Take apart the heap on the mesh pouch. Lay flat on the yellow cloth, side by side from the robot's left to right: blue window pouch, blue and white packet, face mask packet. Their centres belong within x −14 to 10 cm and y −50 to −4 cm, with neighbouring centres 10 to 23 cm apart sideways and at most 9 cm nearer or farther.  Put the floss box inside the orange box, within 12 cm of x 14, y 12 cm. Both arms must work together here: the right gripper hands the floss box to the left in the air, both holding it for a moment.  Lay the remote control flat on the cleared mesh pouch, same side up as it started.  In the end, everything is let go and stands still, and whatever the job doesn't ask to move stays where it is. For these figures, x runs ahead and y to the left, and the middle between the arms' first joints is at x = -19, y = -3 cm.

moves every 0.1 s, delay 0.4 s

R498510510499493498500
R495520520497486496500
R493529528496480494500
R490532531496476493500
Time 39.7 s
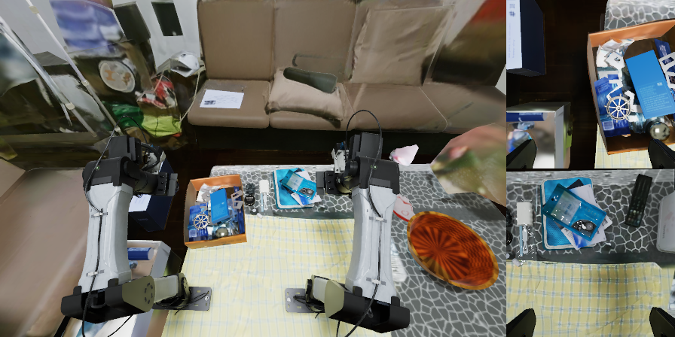C550 R561635342503588548600499495092 L418634344497589545600504499092

R489530530496474493500
R489528529497474493500
R488529530497473493500
R488530529497473493500
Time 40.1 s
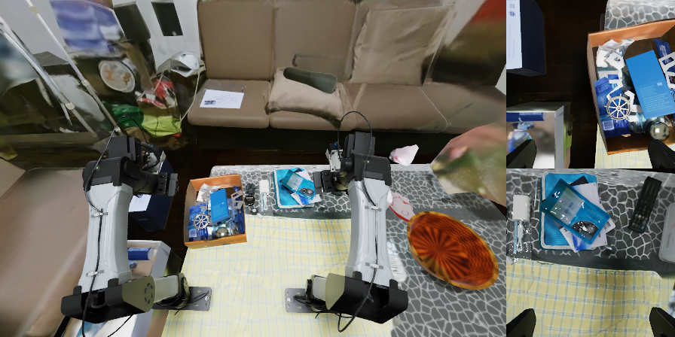C550 R561642348501589545600496506092 L418634344497589545600504499092

R488530529497473493500
R488530529497473494500
R488530530497473494500
R488527532497473494500
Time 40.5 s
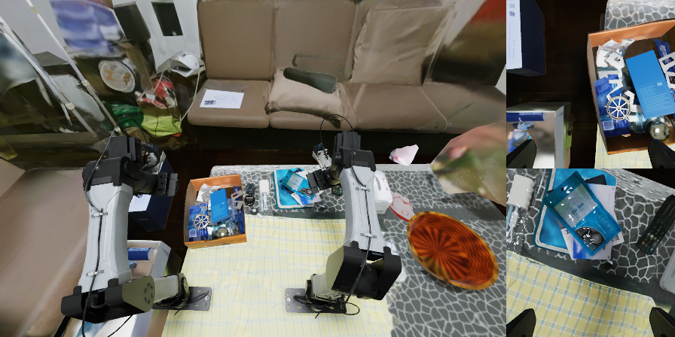C550 R560652358497591540595490530092 L418634344497589545600504499092

R488523535499473493500
R488518538502473494500
R489516537502473494500
R491515534502474494500
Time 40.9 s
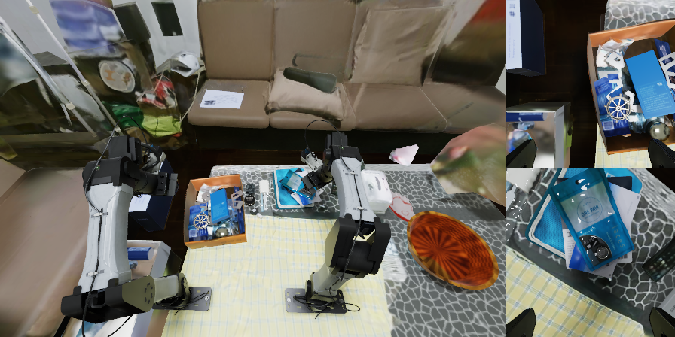C550 R557665367493595531584488553092 L418634344497589545600504499092

R493508527503480495500
R494507521503486497500
R496505520503492498500
R497506520503494499500
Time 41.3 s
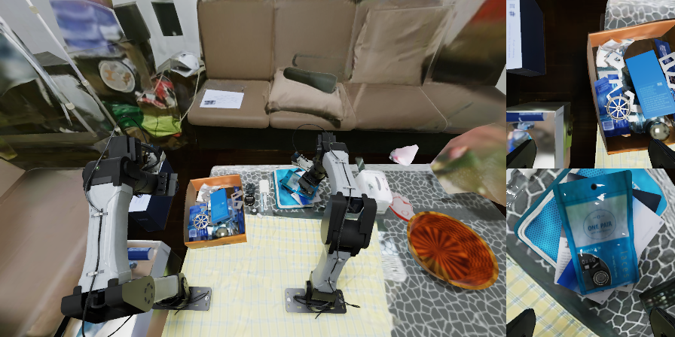C550 R555675376491597524567488573092 L418634344497589545600504499092

R497507518502496499500
R496505516503497499500
R496502516503497499500
R497501514503497499500
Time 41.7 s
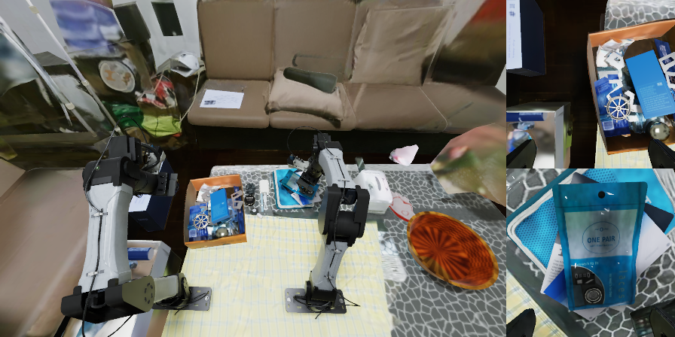C550 R554681380490597521557488581092 L418634344497589545600504499092

R497502514502497499500
R498502514503497499500
R498500515503498499500
R498498513503498499500
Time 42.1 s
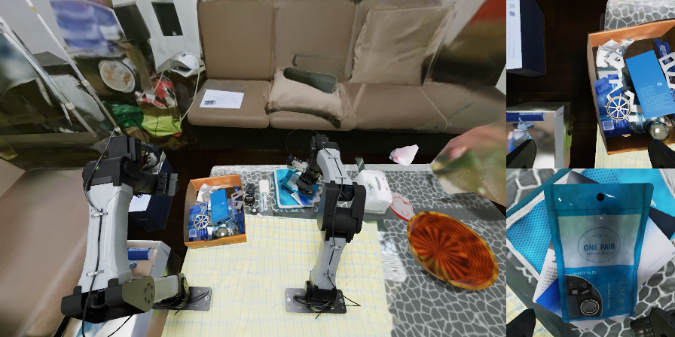C550 R554685382490598519556489582092 L418634344497589545600504499092

R498496512503498499500
R497494511504498499500
R497494511504498499500
R497494511504498499500
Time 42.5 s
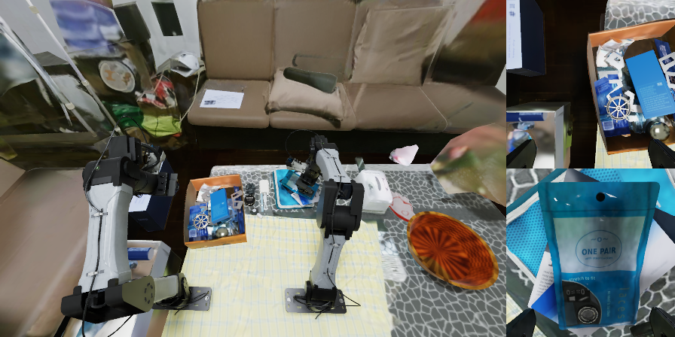C550 R554687383490598518555491583092 L418634344497589545600504499092

R498494510504498499500
R498494510504498499500
R498494510503498499500
R498494510503499499500
R498494510504499499500
R498494510503499499500
R498494509503499500500
R498494509503499500500
R498494509503499499500
R498494509503499500500
R498494509503499500500
R498494509503499500500
R498494509503499500500
R498494509503499500500
R498495508503499500500
R498498505
R498500503
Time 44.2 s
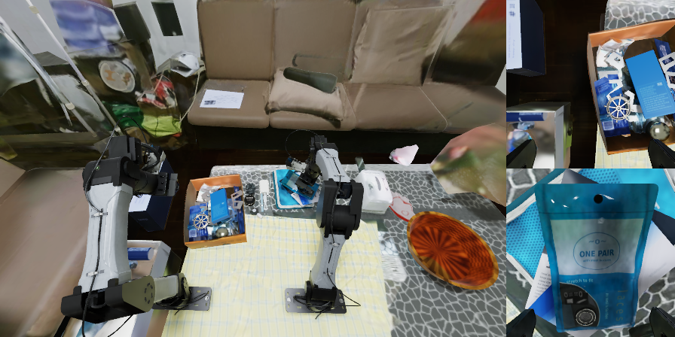C550 R554687384490598518555490583092 L418634344497589545600504499092

R498500503
R498500503
R498500503
R498500502
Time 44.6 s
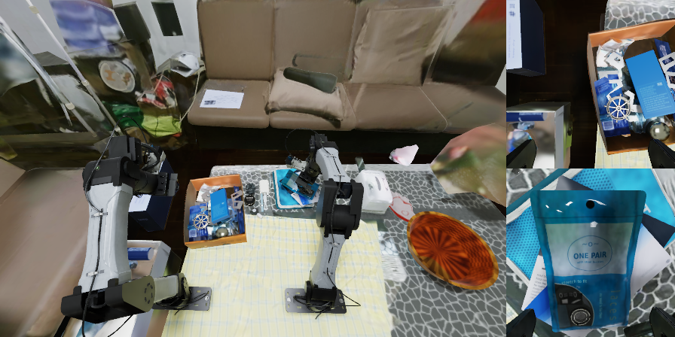C550 R553686385490597520554488583092 L418634344497589545600504499092

R499499502
R499500502
R499505503500499500500
R499509504
R500511504498500500500
R500509502
R500507502
R500506501
R500507502
R500510501498500500500
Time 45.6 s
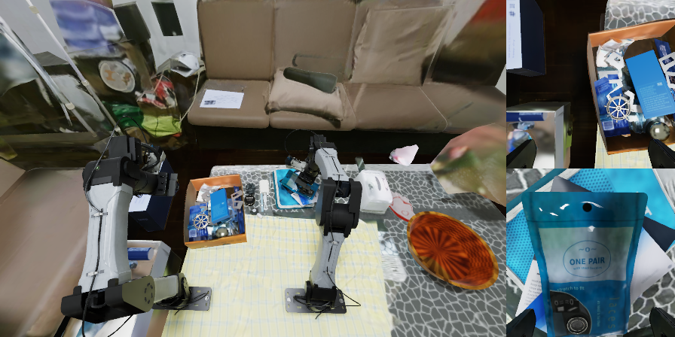C550 R553689386490598519554489583092 L418634344497589545600504499092

R500511499
R500508499
R500502499
hold
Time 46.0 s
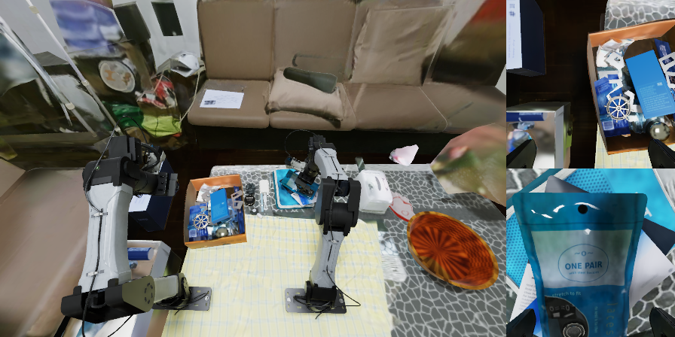C550 R553690387490598520554489583092 L418634344497589545600504499092

hold
R500502498499500500500
R500504497498500500500
R500504497
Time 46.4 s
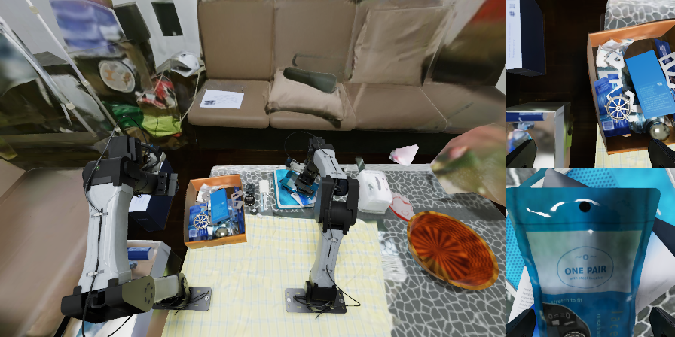C550 R553693387490598517554491584092 L418634344497589545600504499092

R500504497
R500504497
R500503497
R500503497
R500503497
R500503497
R500503497
R500503497
R500503498
R500502498
R500502498
R500502498
R500502498
R500502498
R500502498
R500502498
R500502498
R500502498
R500502498
R500502498
R500502498
R500502498
R500502498
R500502498
R500502498
R500502497498500500500
R500502496
R500502497
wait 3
R500500500
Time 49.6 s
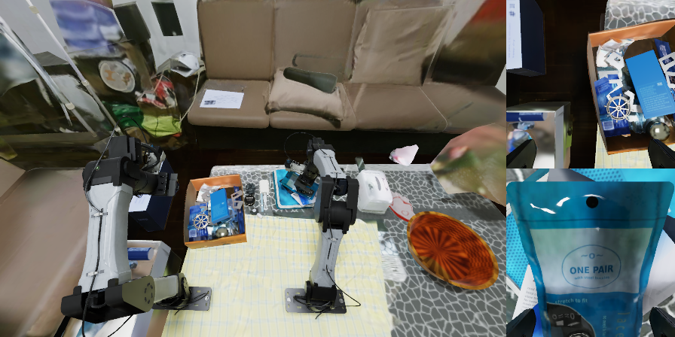C550 R553694386490598515554493584092 L418634344497589545600504499092

R500499502
R500499502
R500499502
R500499502
R500499502
R500499502
R500499502
R500498502
R500497502
R500497503
R501497503
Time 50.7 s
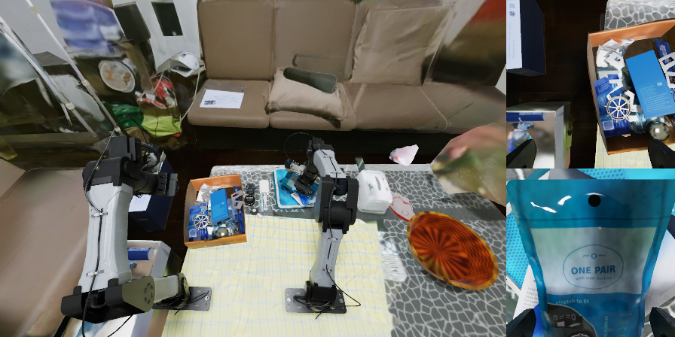C550 R553694386490598514554493584092 L418634344497589545600504499092

R501497503
R501497503
R501497503
R501497503
R501497503
R501496503
R501496503
R501496503
R501496503
R501496503
R501496503
R501496503
R501496503
R501496503
R501496503
R500500502
R500503502500500500500
R500506501
R500509500498500500500
R500510500
R500510500498500500500
R500507500
R500504501
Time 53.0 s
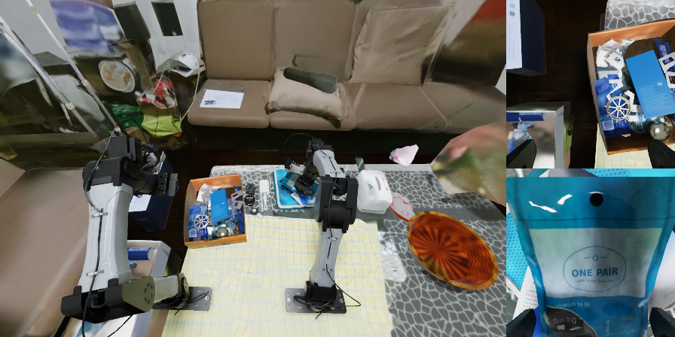C550 R553696385490599513554494584092 L418634344497589545600504499092

R500502501
hold
hold
hold
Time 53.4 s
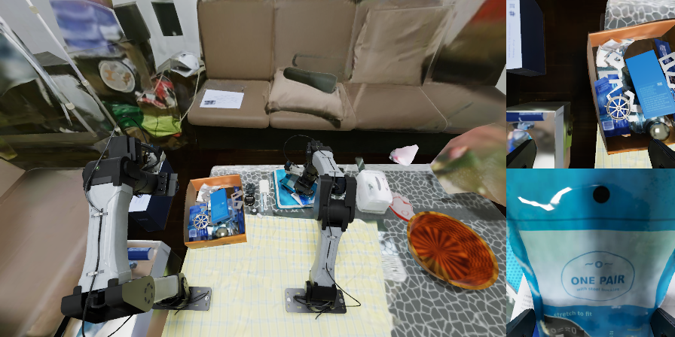C550 R553698385490599511554497584092 L418634344497589545600504499092

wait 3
R500501501500500500468
R500501501500500500468
R500500500500500500475
R500500500500500500476
R500500500500500500476
hold
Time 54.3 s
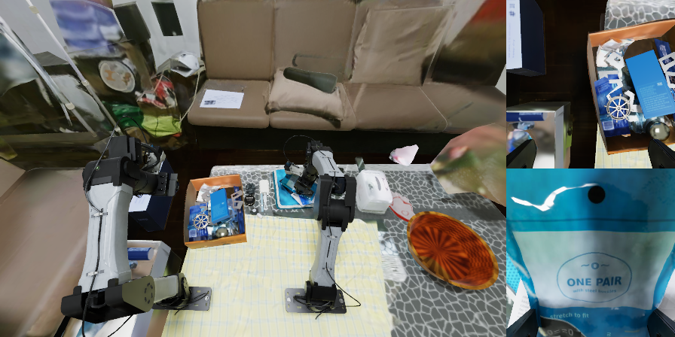C550 R553698385490599511554496584086 L418634344497589545600504499092

hold
R499478501506500500490
R499456503512500499490
R493453490512506499490
R487452477510513499490
R482466463505519500490
R481482459501522501490
R487492463499521501490
R488493463499522501490
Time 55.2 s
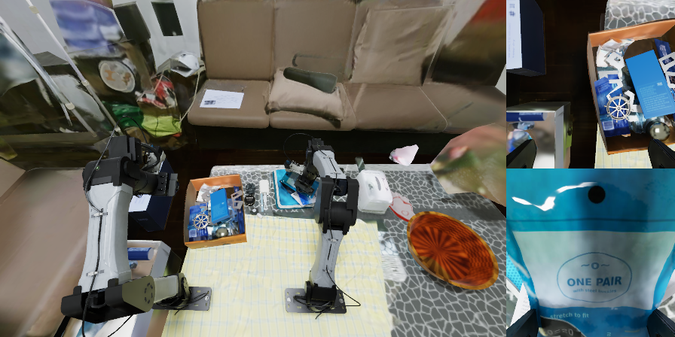C550 R552692385491598518555490583086 L418634344497589545600504499092

R487492462500524501490
R488490465501522501490
R487490465501523501490
R488492463501524501490
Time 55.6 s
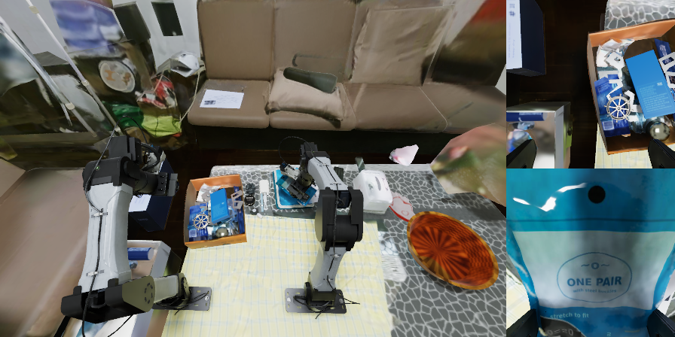C550 R546688373495598519568490573086 L418634344497589545600504499092

R489493465501522501490
R489493464501523501490
R488494462500524501490
R490495465500522501490
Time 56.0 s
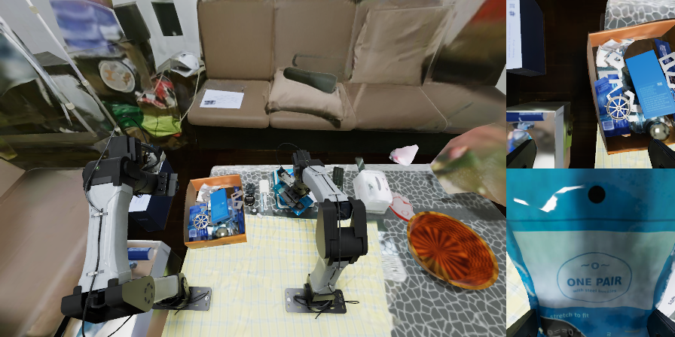C550 R540688362497599517580492560086 L418634344497589545600504499092

R490496463499523501490
R489497460499525501490
R490497462499523500490
R490498462500524500490
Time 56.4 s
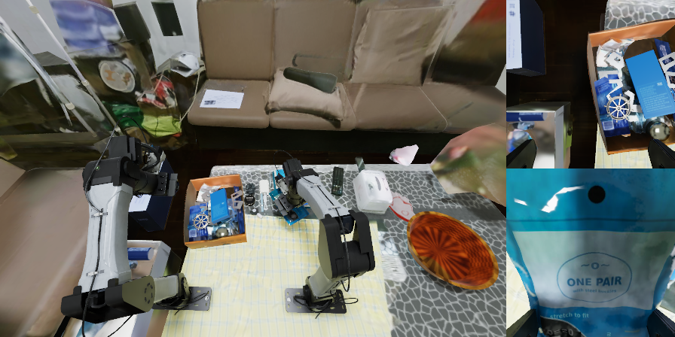C550 R534688351500599515589493545086 L418634344497589545600504499092

R491500461500526500490
R494500465500523500490
R495507467500524501490
R495515468500524500490
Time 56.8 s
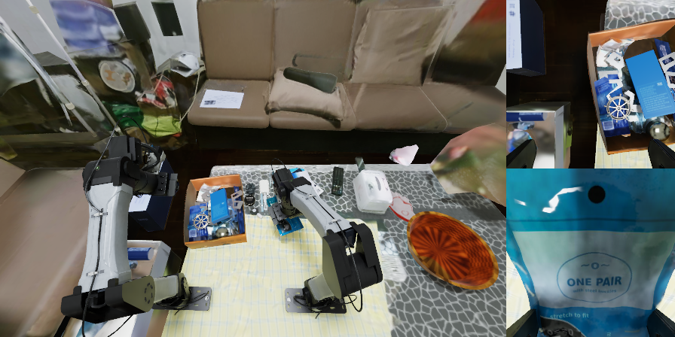C550 R528688339502599512596494528086 L418634344497589545600504499092

R497526471500519500490
R500529479502514500490
R505526484502509500490
R506522488502506499490
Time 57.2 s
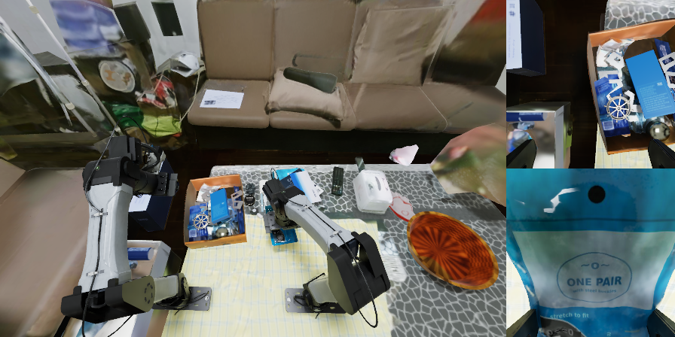C550 R523690328505600509599495511086 L418634344497589545600504499092

R506518492502504499490
R506515493502503499490
R507514493501503499490
R507513493500503498490
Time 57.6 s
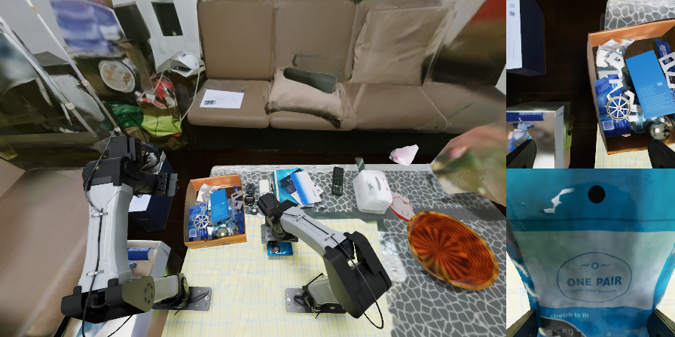C550 R521700321505600508600495500086 L418634344497589545600504499092

R507512494500502498490
R506512494
R507512493
R507512493500502498490
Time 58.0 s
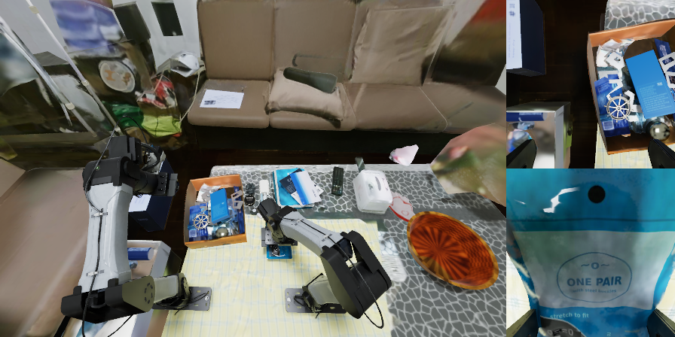C550 R521705320504599509600496499086 L418634344497589545600504499092

R507509493500502498490
R507506494500502498490
R506504495500502498490
R506503496500502498490
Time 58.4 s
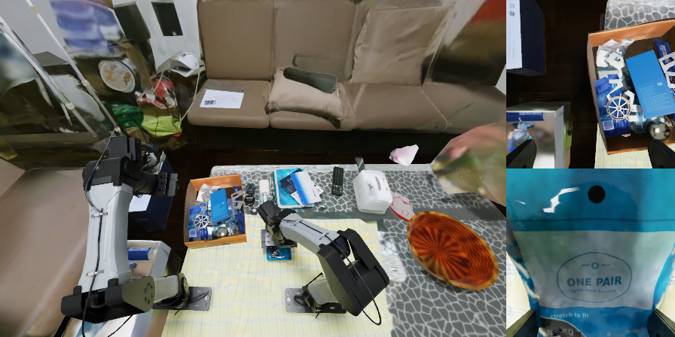C550 R521708320504599510600496499086 L418634344497589545600504499092

R506503496500502498490
R506503496
R506503496
R506503496
R506503496
R506503496
R505502497
R503500498
hold
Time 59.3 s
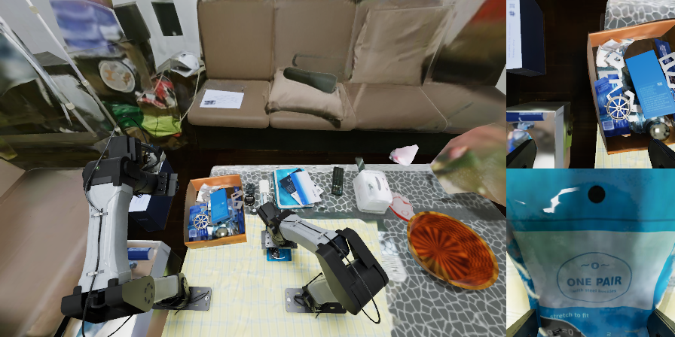C550 R521709319504599509600496498086 L418634344497589545600504499092

hold
hold
hold
hold
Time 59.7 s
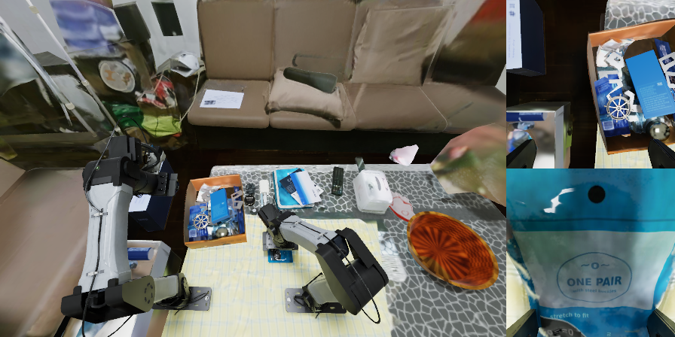C550 R523710318506599508600494497086 L418634344497589545600504499092

hold
hold
hold
hold
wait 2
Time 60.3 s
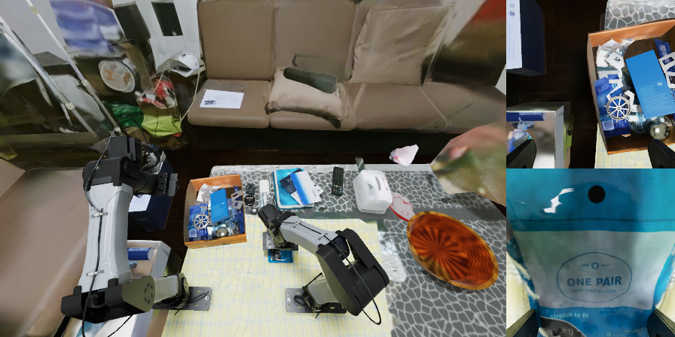C550 R523710318506599509600494497086 L418634344497589545600504499092

R500500500500500500514
R500500500500500500508
R500500500500500500507
hold
hold
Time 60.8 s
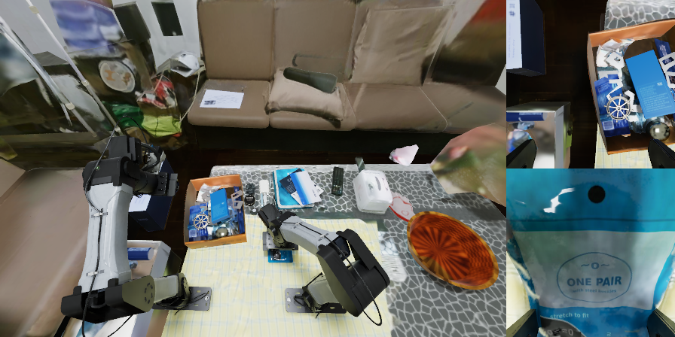C550 R523710318506599509600494497086 L418634344497589545600504499092

hold
R496486506506500504500
R493471511513500509500
R496458522514500510500
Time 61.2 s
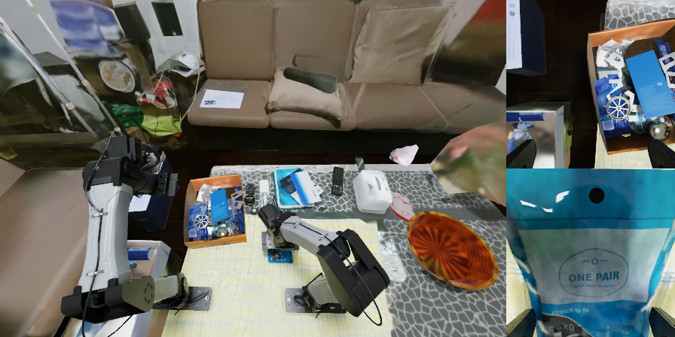C550 R523709318506599509600495497092 L418634344497589545600504499092

R503456529511500508500
R511457542506499504500
R514453555504498504500
R514462556503494502500
R514477550501491500500
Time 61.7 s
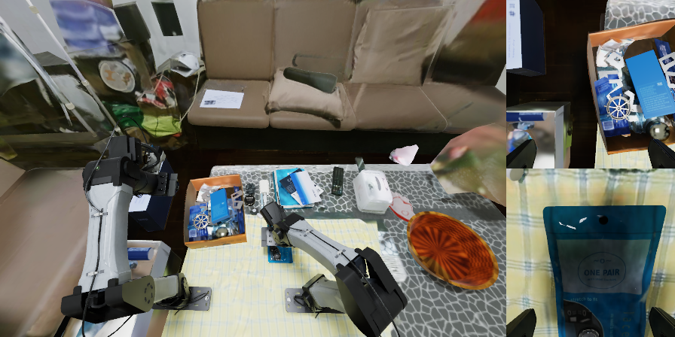C550 R521701322498598521600503496092 L418634344497589545600504499092

R514487541500489500500
R515491541500489500500
R516492543501489500500
R517493545501489500500
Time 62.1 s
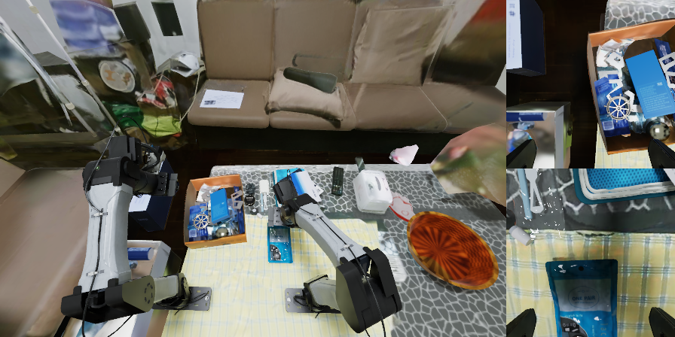C550 R528689337498596527600504493092 L418634344497589545600504499092

R511494534501491500500
R511494535501491500500
R513494539502491501500
R519495546502492500500
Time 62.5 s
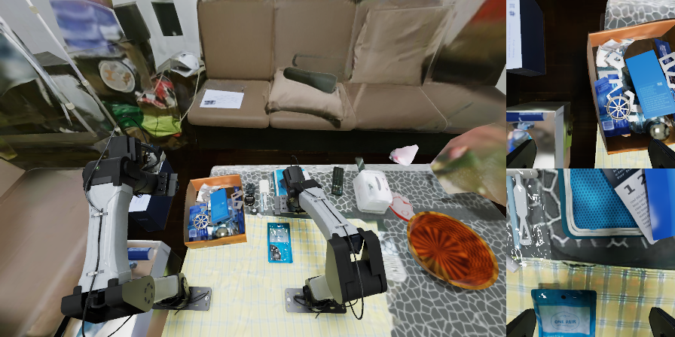C550 R535687349499597526600501499092 L418634344497589545600504499092

R514496535501493501500
R514496535501492501500
R515496538501492501500
R520496545502492500500
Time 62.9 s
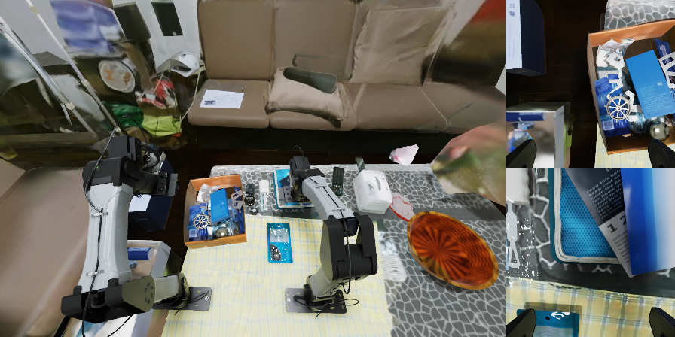C550 R540686360499596527600499506092 L418634344497589545600504499092

R515498534501493501500
R515499534501492501500
R516498536501492501500
R518499540501492501500
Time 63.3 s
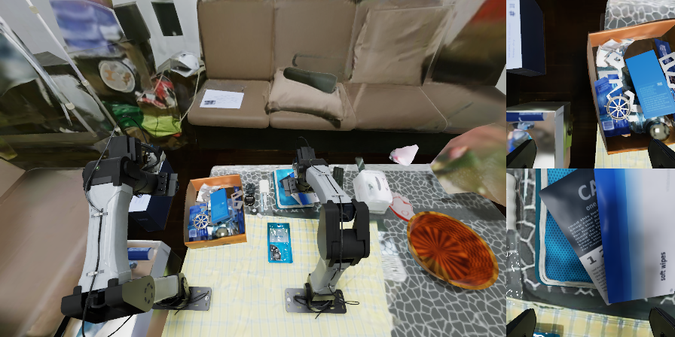C550 R546685370500596528599497511092 L418634344497589545600504499092

R515501532501493501500
R510508524499494501500
R507513517498495502500
R506516514497497503500
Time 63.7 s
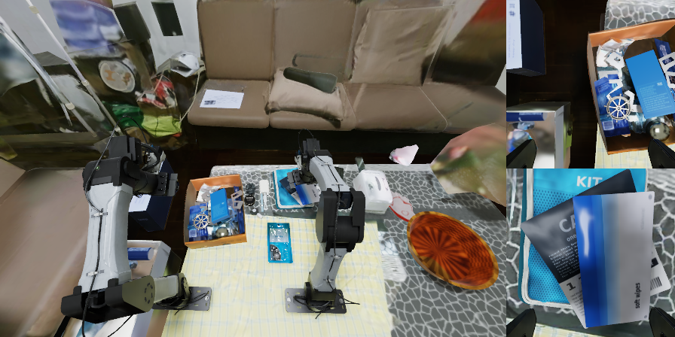C550 R551684380500596528599495516092 L418634344497589545600504499092

R506515511497498503500
R505512511497498503500
R505510511498498503500
R505510511498499503500
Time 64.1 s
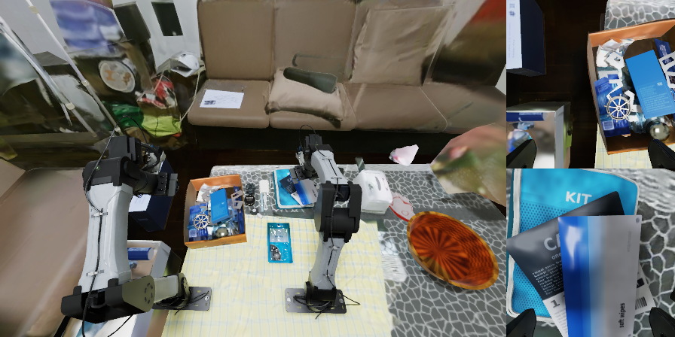C550 R554686386500596527598494521092 L418634344497589545600504499092

R505511510498499503500
R505510510498499503500
R505508509499499503500
R504505509500499503500
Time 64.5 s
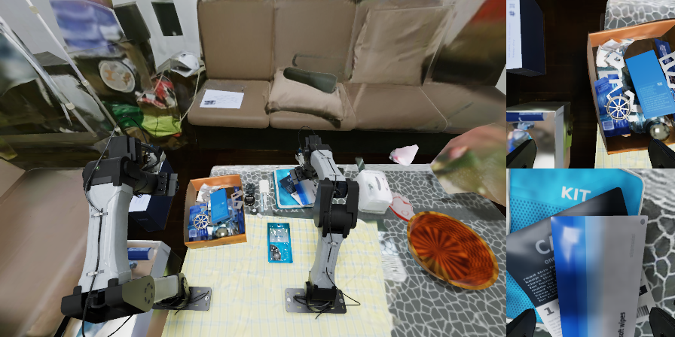C550 R555690387500597523597495522092 L418634344497589545600504499092

R504503508500499503500
R504503508500499503500
R504504508500499503500
R504504507500499503500
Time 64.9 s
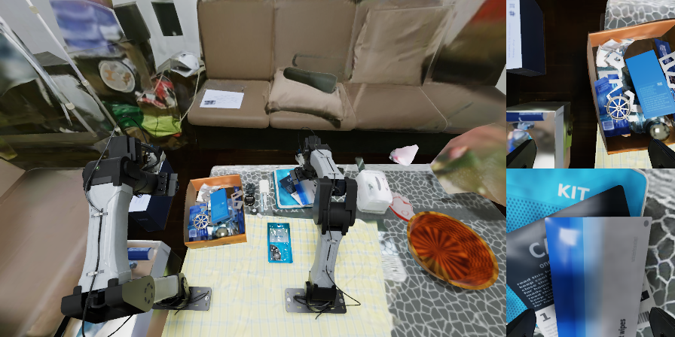C550 R555692388500598521597495522092 L418634344497589545600504499092

R504504507500500503500
R504504507500500503500
R504504507500500503500
R504504507500500503500
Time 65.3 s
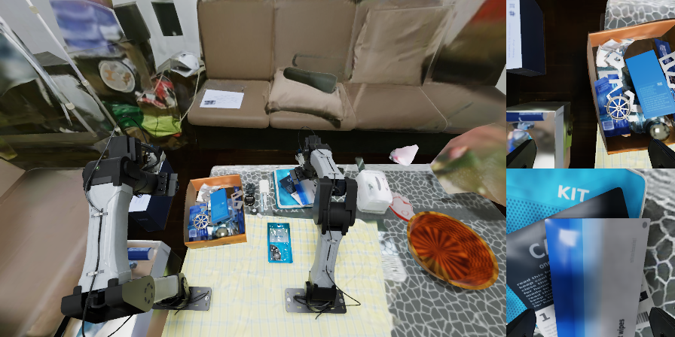C550 R555692388500598522597495523092 L418634344497589545600504499092

R504504507500500503500
R503504505500500503500
R500502503
R499500502
R498500502
R499500502
R499500502
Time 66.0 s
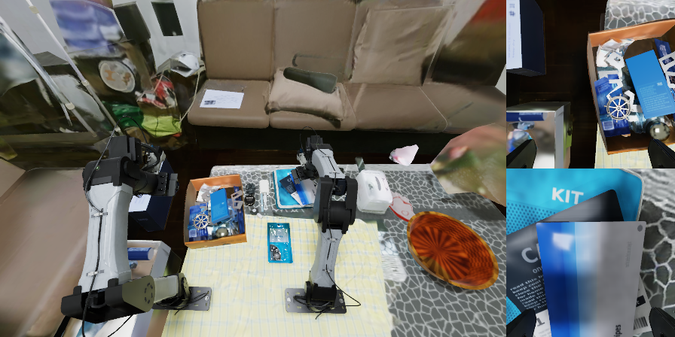C550 R557693389498598521598497522092 L418634344497589545600504499092

R499500502
R499500502
R499500502
R499500502
R499500502
R500500502
R500500502
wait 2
R501507500498500500500
R501513499497500500500
R502515497496500500500
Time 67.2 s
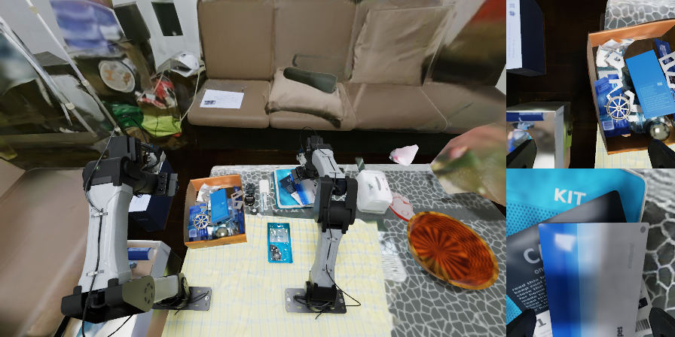C550 R556693389497598521597498522092 L418634344497589545600504499092

R502514496496501500500
R502512496496501500500
R502511496497501500500
R502511496497501500500
R502510496497501500500
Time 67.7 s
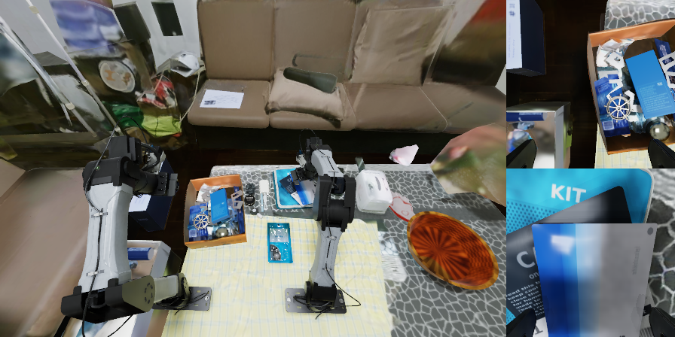C550 R556696389497598519597499523092 L418634344497589545600504499092

R502511496497501500500
R502511496497501500500
R502508496
R501505497
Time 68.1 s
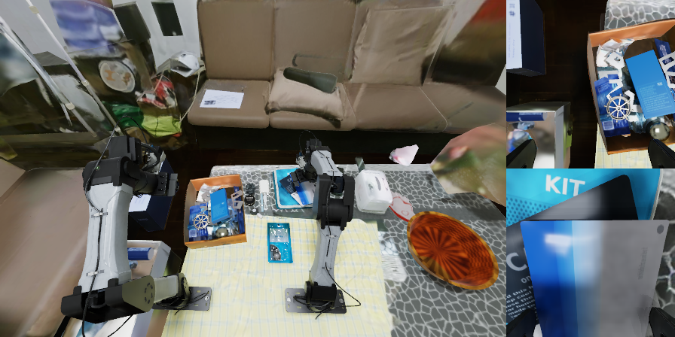C550 R556699389497599516597499523092 L418634344497589545600504499092

R501504497499501500464
R501504497499501500464
R501504497499501500475
R501504497498501500477
